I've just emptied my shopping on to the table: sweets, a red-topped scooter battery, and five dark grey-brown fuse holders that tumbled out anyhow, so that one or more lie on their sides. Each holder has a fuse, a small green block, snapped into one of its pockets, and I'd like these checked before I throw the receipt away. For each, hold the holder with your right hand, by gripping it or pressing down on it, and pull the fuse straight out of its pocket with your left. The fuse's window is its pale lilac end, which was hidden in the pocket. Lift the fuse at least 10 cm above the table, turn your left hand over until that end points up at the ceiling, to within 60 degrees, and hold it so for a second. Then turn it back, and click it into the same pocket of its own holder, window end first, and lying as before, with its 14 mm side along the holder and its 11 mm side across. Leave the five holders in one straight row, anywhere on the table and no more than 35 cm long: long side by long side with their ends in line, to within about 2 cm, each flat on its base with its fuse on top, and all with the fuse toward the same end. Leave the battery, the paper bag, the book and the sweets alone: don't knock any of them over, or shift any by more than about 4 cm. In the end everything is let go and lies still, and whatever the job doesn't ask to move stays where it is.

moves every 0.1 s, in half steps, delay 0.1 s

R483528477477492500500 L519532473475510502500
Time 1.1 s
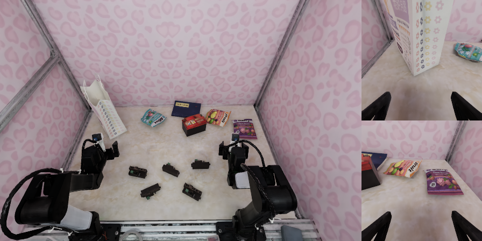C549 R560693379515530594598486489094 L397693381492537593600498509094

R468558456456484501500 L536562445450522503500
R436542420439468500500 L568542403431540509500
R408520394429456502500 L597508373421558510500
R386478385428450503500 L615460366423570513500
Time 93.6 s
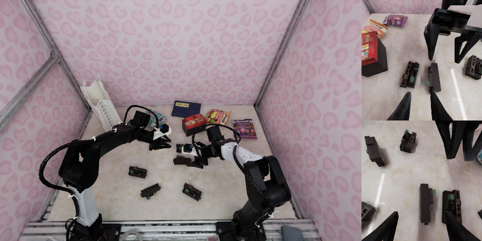C549 R504694355423564505496487599073 L484687374583556499500498400031

R500520472472498508500
R499516470476498507500
R500518469476498504500
R500518469476498504500
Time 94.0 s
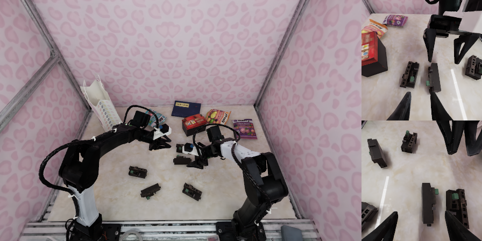C549 R504694355422563504496489599073 L484687374583556499500498400031

R500518469476498504500
R500516475479498504500
R502512482484500501500
R500508489490500501500
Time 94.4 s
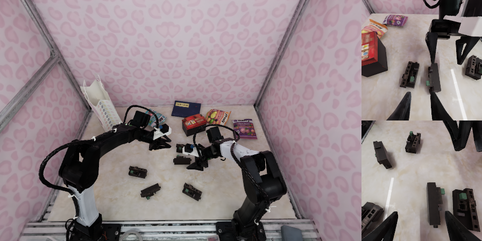C549 R504696352421562498495497600073 L484687374583556499500498400031

R500504494
R500502497
hold
hold
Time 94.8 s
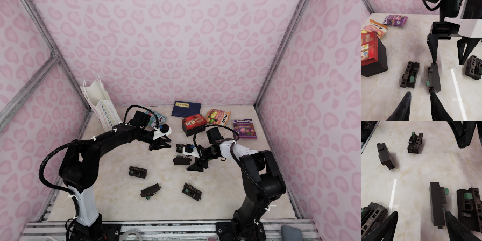C549 R504696352421561496495499600073 L484687374583556499500498400031

hold
R500514511499504484500
R498526524498508469500
R479528551505506459490
R459526570513504456490
R461534560516500468493
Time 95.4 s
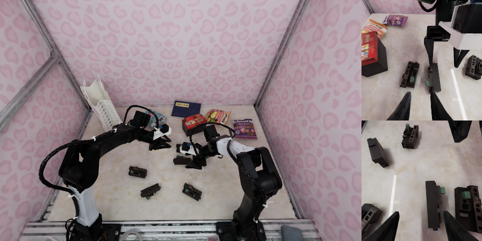C549 R500698357429570497496500600064 L484687374583556499500498400031

R475544543516500479500
R495544518509500486500
R501534507506500492500
R500520503506498494500
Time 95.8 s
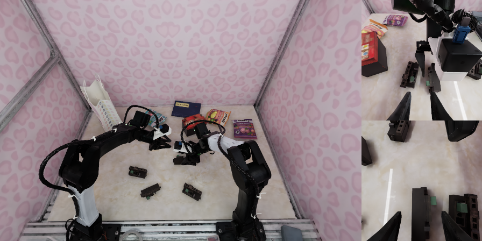C549 R497703360434575497495499600062 L484687374583556499500498400031

R500514503506498494500
R500512503506498494500
R499510504506498494500
R499510504509498494500
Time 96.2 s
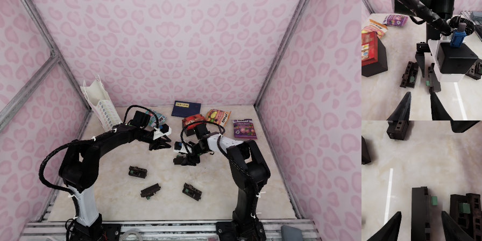C549 R497704360434575497495500600062 L484687374583556499500498400031

R499510504509498494500
R499508504507500496500
R501508501504500496500
R501504501
hold
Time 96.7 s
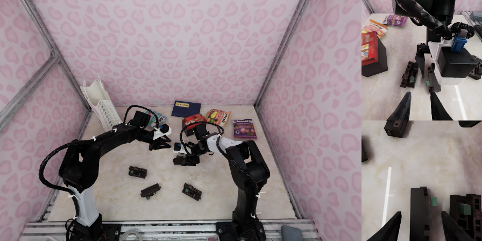C549 R497705361435576499495497600062 L484687374583556499500498400031

hold
hold
hold
R501500499500500500460
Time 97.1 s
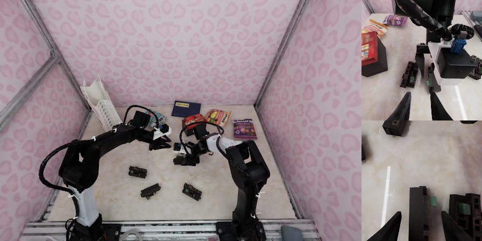C549 R497705361436576499495497600062 L484687374583556499500498400031

R500500500500500500460
R500498500500500500460
R500498500500500500471
R500498500500500500471
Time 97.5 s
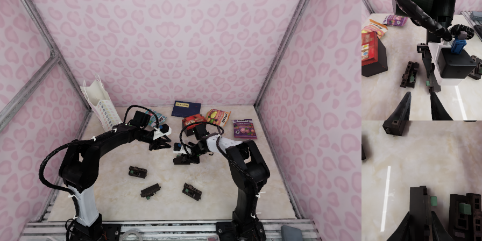C549 R497705361436577499495497600030 L484687374583556499500498400031

R500498500500500500471
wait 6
R506476492497500497490
R512452483493500493490
R507420504509498494490
R498388530530498499490
R491388542568498504490
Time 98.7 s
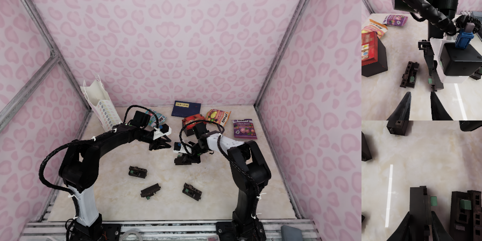C549 R497699361438579500494496600030 L484687374583556499500498400031

R489402541593498504490
R493426518605500507490
R494436514610504510490
R493452513602508516490
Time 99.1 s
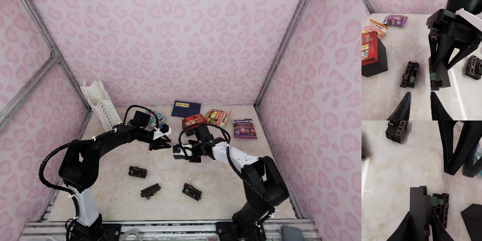C549 R498694356438574527491458590030 L484687374583556499500498400031

R490458515593510521490
R488484522568508521490
R488508525545506518490
R490508527527504513490
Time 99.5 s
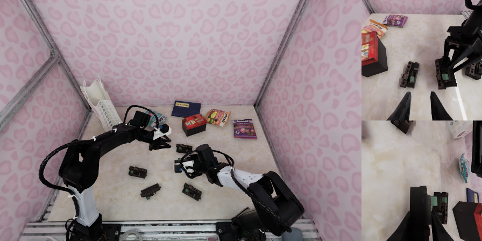C549 R499702350437563545492437577030 L484687374583556499500498400031

R490514518514502509490
R488492517513502510490
R488478520515502510490
R490476518513502510490
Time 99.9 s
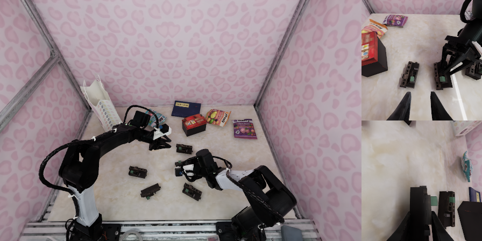C549 R499707350437563546492436576030 L484687374583556499500498400031

R490476518511502509490
R490476518511502509490
R490478518511502509490
R491478517510502507490
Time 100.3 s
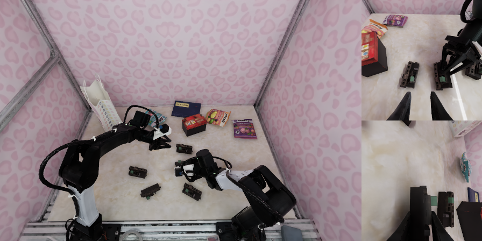C549 R499706350436561547492434575030 L484687374583556499500498400031

R494482514508502506490
R496486510504502504490
R497492506
R500496503
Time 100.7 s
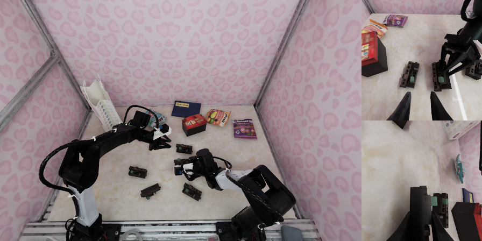C549 R498704352435558549494432573030 L484687374583556499500498400031

hold
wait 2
R499500504503500500490
R497502506504500501490
R497508506
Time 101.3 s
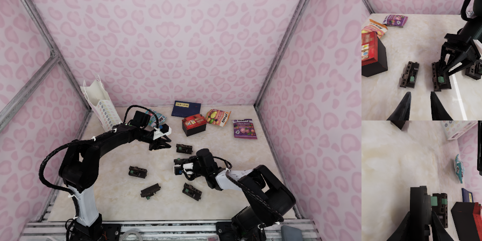C549 R498704352435557550495431573030 L484687374583556499500498400031

R499516501
R503520497500500500490
R504524493497500497490
R504518493497500497514
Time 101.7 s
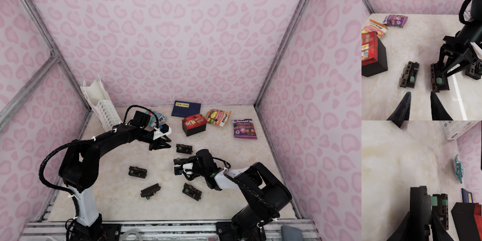C549 R498707353435557550495431572030 L484687374583556499500498400031

R506512494499500499512
R507506493499500499512
R509508489
R522514471490496493500
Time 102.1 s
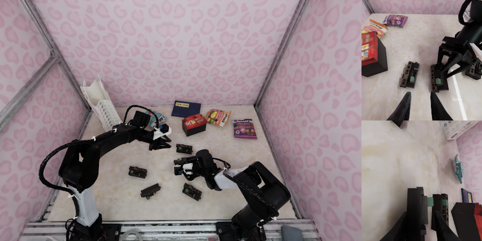C549 R497706353435556551496430572042 L484687374583556499500498400031

R533518454485494490500
R541500438479492490500
R541484430476490490500
R531476431455484494506
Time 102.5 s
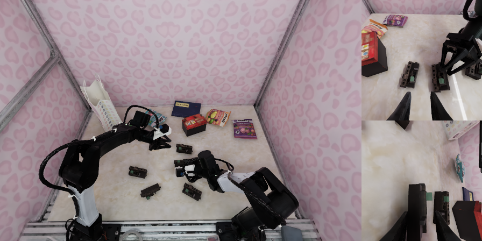C549 R501702349435558549495432573042 L484687374583556499500498400031

R519480431435478496506
R508484448407478507517
R504484452385478519514
R505508465382486525517
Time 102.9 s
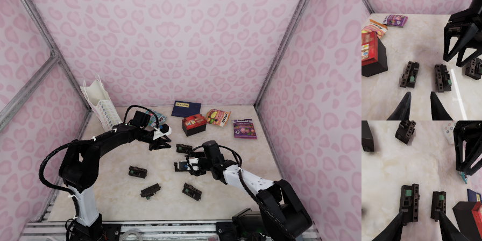C549 R502692352428565525494459591063 L484687374583556499500498400032

R508522468386492529510
R506532466416496523508
R507530476446498516500
R503514472466496511500
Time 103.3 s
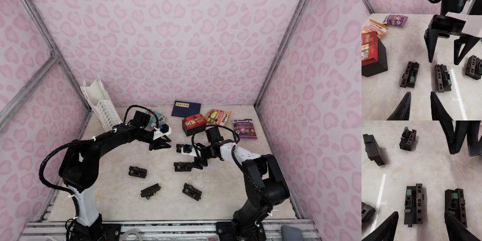C549 R504696354424564504496489599073 L484687374583556499500498400032

R500502472477496508500
R499496473482496507500
R500496472483496505500
R500498472483496505500
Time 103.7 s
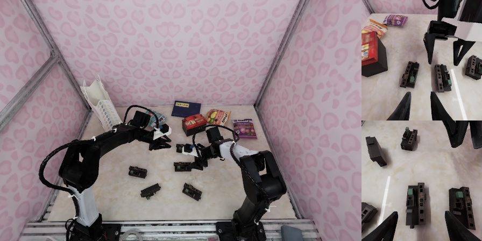C549 R504697355423564503496491600073 L484687374583556499500498400032

R500498472483496505500
R502498476484496504500
R502500482489498503500
R502502487490498501500
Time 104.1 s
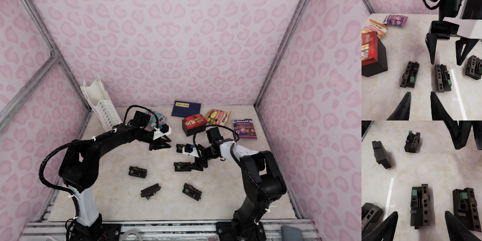C549 R504696352421561498496497600073 L484687374583556499500498400032

R502504490
R503504494
hold
hold
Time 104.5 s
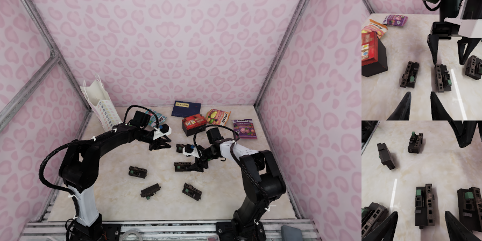C549 R504696351421561496495500600073 L484687374583556499500498400032

hold
hold
R497508511508500503500
R494516520514498506500
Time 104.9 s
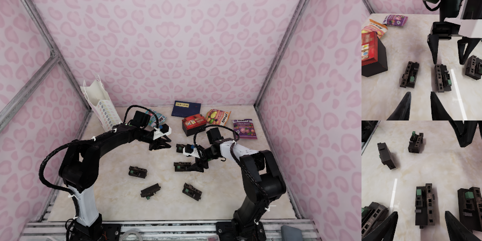C549 R504696352421561497495499600073 L484687374583556499500498400032

R493540521514498506500
R496564515513498504500
R500574506506500503500
R501570501503500500500
